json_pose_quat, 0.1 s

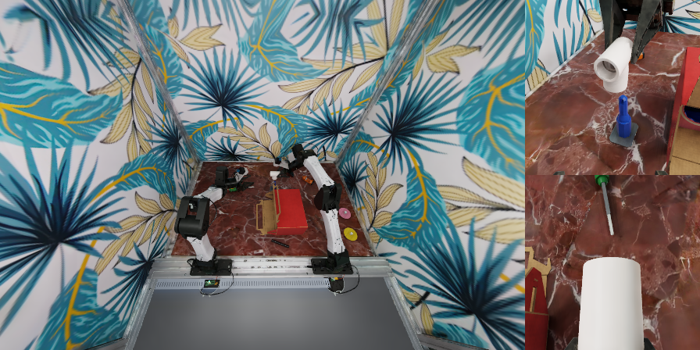R 484 -55 167, 3 71 -70, 100 -2 3, 33. L 426 119 182, 38 -89 -25, -92 -38 -6, 51. Camera -105 62 890, 63 -2 -78, -1 -100 2
{"right": {"position": [0.484, -0.055, 0.167], "rotation": [0.260, -0.654, -0.651, -0.283], "gripper": 0.033}, "left": {"position": [0.426, 0.119, 0.182], "rotation": [0.320, 0.649, -0.454, 0.520], "gripper": 0.051}}

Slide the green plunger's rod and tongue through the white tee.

{"right": {"position": [0.478, -0.061, 0.161], "rotation": [0.267, -0.660, -0.648, -0.271], "gripper": 0.000}, "left": {"position": [0.419, 0.121, 0.171], "rotation": [0.348, 0.653, -0.460, 0.491], "gripper": 0.050}}
